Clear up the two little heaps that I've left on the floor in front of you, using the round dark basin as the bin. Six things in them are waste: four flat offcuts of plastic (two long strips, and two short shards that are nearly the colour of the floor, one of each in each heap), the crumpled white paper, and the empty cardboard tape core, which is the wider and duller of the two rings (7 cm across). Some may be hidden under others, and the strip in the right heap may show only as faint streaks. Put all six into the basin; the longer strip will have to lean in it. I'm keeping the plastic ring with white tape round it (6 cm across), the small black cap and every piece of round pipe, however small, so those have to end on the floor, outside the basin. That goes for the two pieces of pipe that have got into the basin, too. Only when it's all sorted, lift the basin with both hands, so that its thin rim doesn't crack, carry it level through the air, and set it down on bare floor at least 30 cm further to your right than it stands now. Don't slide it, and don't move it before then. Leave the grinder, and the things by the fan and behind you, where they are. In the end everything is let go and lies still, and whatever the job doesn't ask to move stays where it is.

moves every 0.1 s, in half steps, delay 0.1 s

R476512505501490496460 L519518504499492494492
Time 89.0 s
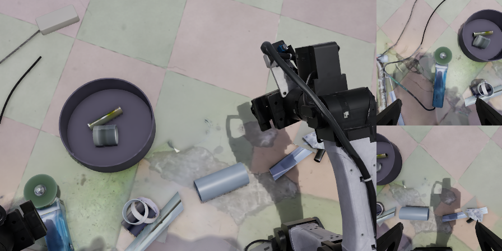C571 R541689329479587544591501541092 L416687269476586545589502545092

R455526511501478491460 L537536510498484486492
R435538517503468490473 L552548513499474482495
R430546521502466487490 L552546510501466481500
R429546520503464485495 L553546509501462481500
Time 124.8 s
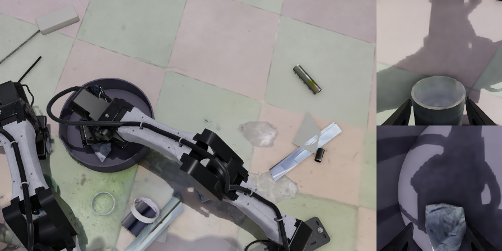C571 R437760333463592513590531531065 L397761326482598505489493599066

R506398499502504507500 L508396493505518506500
R507392500500506503500 L512382494500534510500
R515404506499510502514 L517386500499546512524
R529416508497514500514 L526396499498552513524
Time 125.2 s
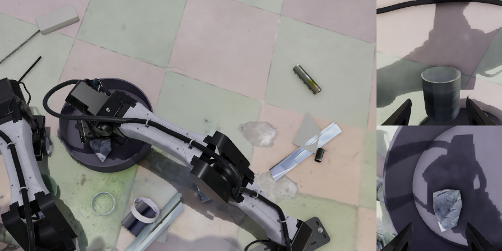C571 R439747332463592513590531531069 L398752324483598503497496600073

R551438508496516499507 L541410491496556512511
R565448516496518499500 L549416487496558512500
R582472513495518496500 L556432474490558510500
R589498508491516491500 L559450466486558509500
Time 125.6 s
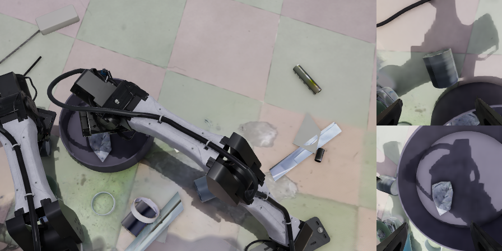C571 R447735332464592514591532526079 L405742322481598504524501597090

R589520503490516490500 L559470464484556508500
R585526505491514491500 L560478462482556507500
R586524504491514491500 L559476466485556507500
R585518505493514492500 L558474468488556506500
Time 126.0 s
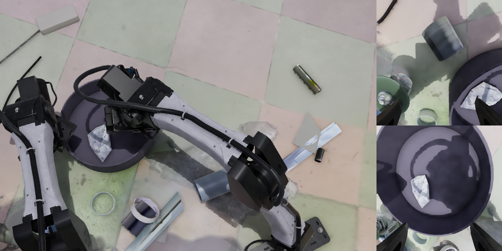C571 R462736333470594513594528518079 L415741315480598498549512586090

R584516504492514494500 L558474468489556505500
R584516504492514494500 L558474468489556505500
R584518504493512492500 L558478468489556505500
R582520503493512492500 L558480468488556503500
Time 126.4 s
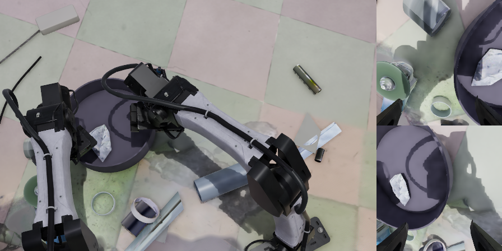C571 R477737333474596512596525509079 L425740309479598495571519568090

R582520503495510494500 L559482466488556503500
R582522503495510494500 L558482465486556502500
R585522502493510492500 L559482464486554502500
R583522501493510492500 L558482465487554501500
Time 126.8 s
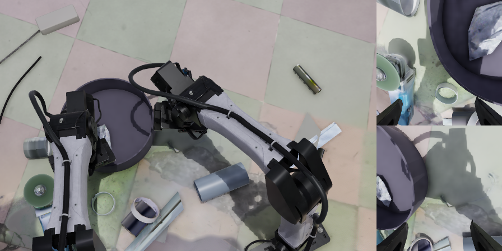C571 R491739333478597512598522502079 L435740304478597492587523544090

R583522501493510492500 L559482464486554499500
R584522500493510492500 L558484461486554499500
R583522501493510490500 L558486461484554498500
R584522500493508490500 L559486459484554498500
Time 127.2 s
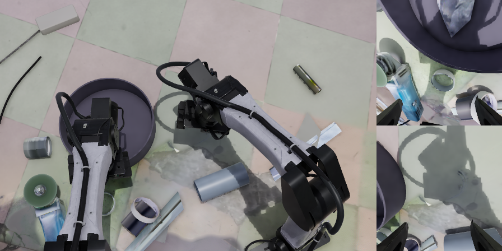C571 R505741334482598511598519494079 L445740299476597490595525516090

R586524498493508490500 L558486461485554497500
R591524494491508489500 L559486459484554495500
R591522494491508489500 L559488459484554495500
R591524494491508489500 L559490459483552493500
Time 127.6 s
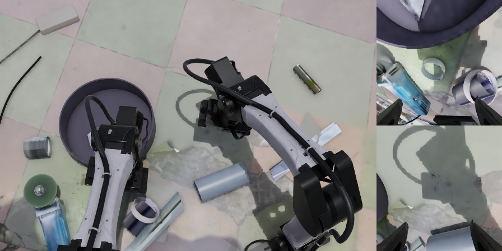C571 R519742334485598510598516488079 L455740294475596486596524487090

R591524494491508489500 L559494459483552493500
R592524493491508489500 L559496459483552490500
R592524493492508487500 L559506459481552489500
R592524493491508486500 L559514459481552489500
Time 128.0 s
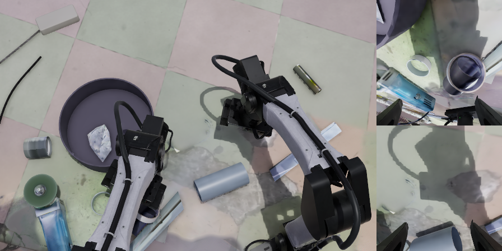C571 R533744335488599509597513481079 L464741289472595484589519460090

R592524493491508486500 L542520469484542488500
R593526491491508486500 L526524482487534488500
R594526490491508486500 L513514489493522490500
R595524492491508489500 L509508491495514494500
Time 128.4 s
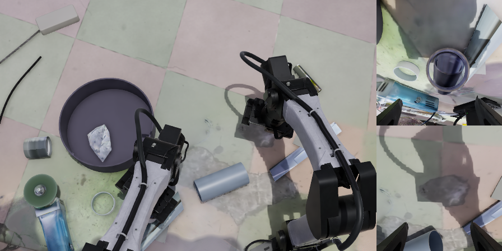C571 R547746335494599508596508473079 L470744284471594481580512441090

R592522493491508489500 L508504493496508495500
R592524493491508489500 L508502493499504494500
R587526492491506489500 L508502493
R582528493491506489500 L508502493
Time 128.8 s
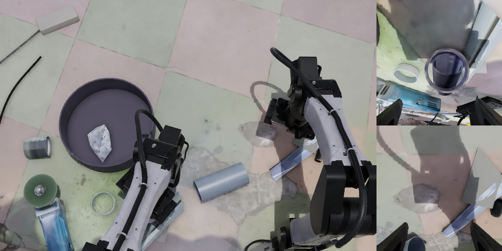C571 R562747335498600508594504467079 L470745284472594480577510438090

R561528495490502490500 L506498495
R550532492489502492500 L507496498
R545534493488502493500 L506496499
R543536492488504496500 L503496500
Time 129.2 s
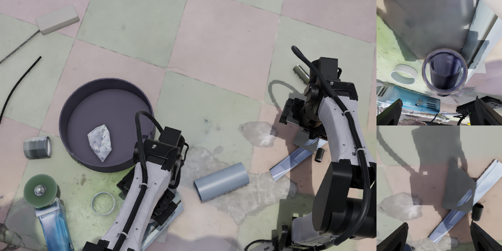C571 R572748335502600509593501464079 L470746283472594480577509437090

R537536490488504496500 L500496500
R531534491488502496500
R524534490487502498500
R521536491487502498500
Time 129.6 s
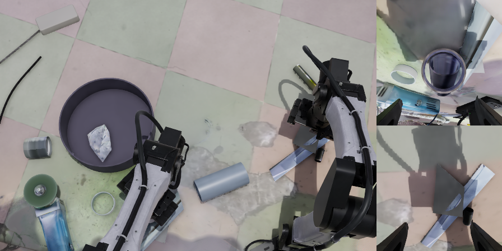C571 R577749335504600509592500462079 L471745283473594481577509437090

R519538491488502496500
R517540490488504496500
R515542489487504498500
R514538488487504498500
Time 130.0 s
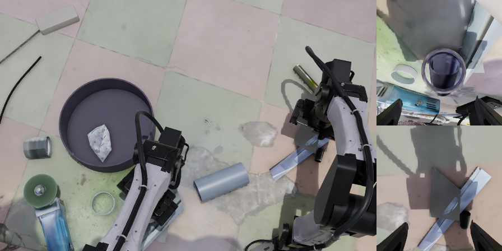C571 R579750336505599509592499461079 L471745283473594481577509437090

R511534488486502499500
R508530489487502501500
R507528490488502499500
R507526490488502499500
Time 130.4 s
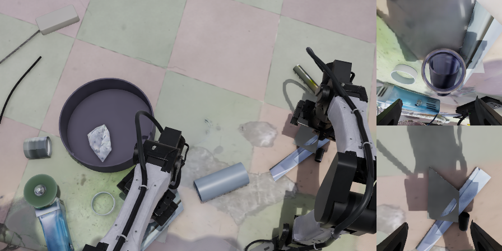C571 R579752335505600508592498461079 L471745283473594481577509437090

R507526490488502499500
R506522492490502500500
R504512495
R502504497
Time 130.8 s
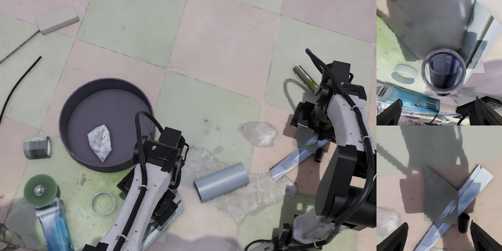C571 R580755335505600504592497460079 L471745283473594481577509437090

hold
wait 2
R502516507 L503520500494500501500
R506528512497502500500 L503536500489500502500
R508534516 L502546497486500502500
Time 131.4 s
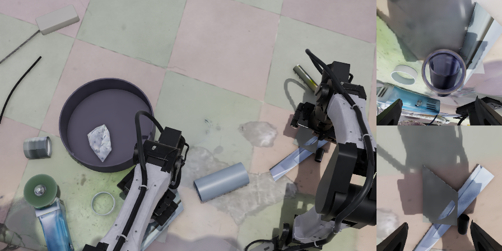C571 R580756335505600502592496460079 L471745284473595481577509437090

R506522512497502500500 L501544496485500504500
R505516511 L502544494483500503500
R503514510499502502500 L501540496486500502500
R503516510 L502540497486502502500
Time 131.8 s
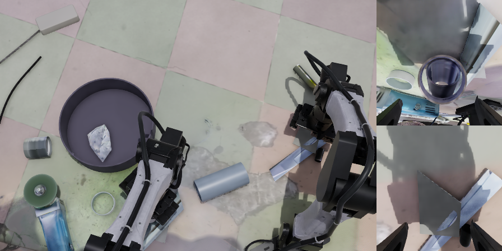C571 R581761335505600499591495460079 L471750284473593477577507437090

R503516510499502502500 L501538496486502502500
R502512511 L501536496486500502500
R500512510500500500500 L501536496486500502500
R502512511 L501536498488500503500
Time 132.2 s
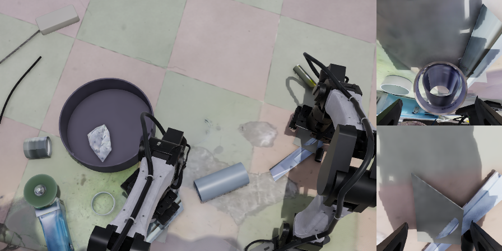C571 R581764335504600496591495460079 L471753283472592474577505436090

R502508511500500500500 L500532500490500503500
R500504510 L500524500492500501500
R500504510 L500518500494500501500
R500504510 L500518500494500501500
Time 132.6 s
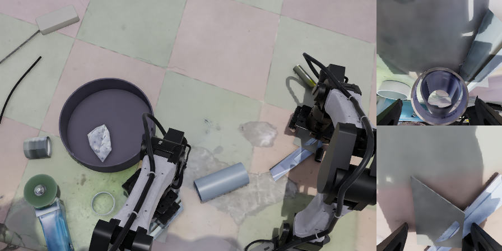C571 R581765335504600496591495460079 L471755284472592472577504436090

R500504510 L500518500493500502500
R500504510 L500516497493500502500
R500504510 L500514500
R500504510 L502506501
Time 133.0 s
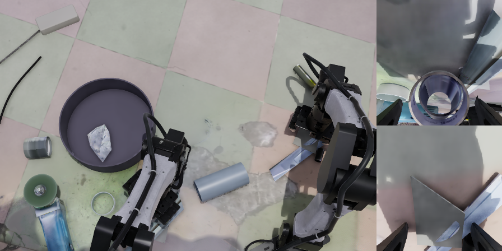C571 R581765335504600496591495460079 L471757283472591470577503436090

R500504510
R500504510 L502498504
R500504510 L502498504
R500504510 L502498504
R500504510 L502498504
R500504510 L500498503
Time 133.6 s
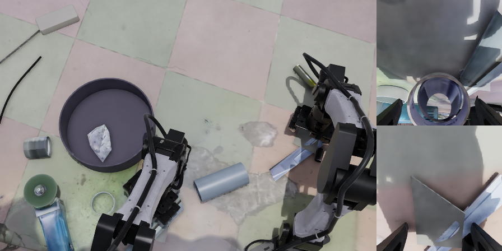C571 R581765335504600496591495460079 L471758283471591470577503436090

R500504510
R500504510
R500504510
R500504510502500501460 L500498500500500500461
R500504510502500501460 L500498500500500500461
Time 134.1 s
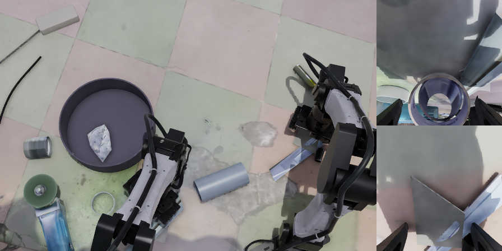C571 R581765335504600496591494460070 L471758283472591470577503436081

R500504510502500501476 L500498500500500500480
R499504509502500501476 L500500500500500500480
R499504509502500501476 L500500500500500500480
R499504509
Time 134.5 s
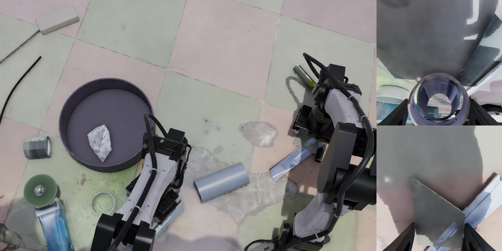C571 R582765335505600496591494460061 L471758284472591470577503436072

R499504509
R499504509
R499504509
R499504509
R499504509
R499504509
R499504509
R499504509 L514464518511500498490
R499504509 L528430536522500494490
R499504509 L536404559531500488490
R499504509 L537390572536498482490
R499504509 L519400579534496480490
